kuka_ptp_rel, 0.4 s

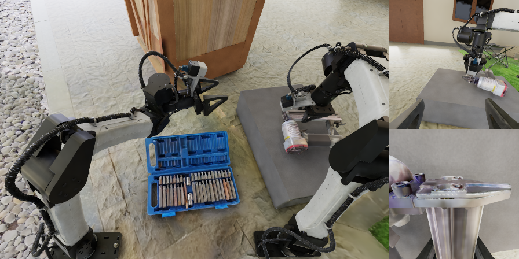R joints -14 117 120 -91 -1 -104, 380 -400 196, 5 1 -100, 100 -1 5, 38. L joints -34 113 75 47 42 -12, 398 -88 291, 25 -96 10, -96 -24 12, 75. Camera -6 7 684, 55 -4 -84, -1 -100 4

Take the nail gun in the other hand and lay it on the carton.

R: PTP_REL {A1 0.03, A2 -0.21, A3 -3.05, A4 2.08, A5 -0.13, A6 -0.05}
R: GRIP(0.0)
L: GRIP(73.6)
